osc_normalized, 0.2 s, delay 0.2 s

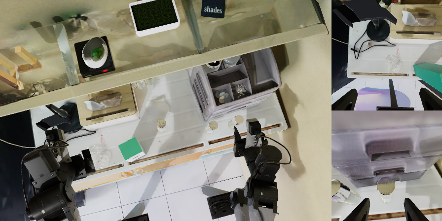R 246 -278 129, 86 -10 -50, -10 -99 2, 50. L 271 268 260, 45 2 -89, 3 -100 0, 92. Camera 161 15 1096, 21 -5 -98, -24 -97 0

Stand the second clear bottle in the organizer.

[-0.008, -0.004, -0.030, -0.011, -0.059, -0.015, -0.08, 0.000, 0.000, 0.000, 0.000, 0.000, 0.000, -1.00]
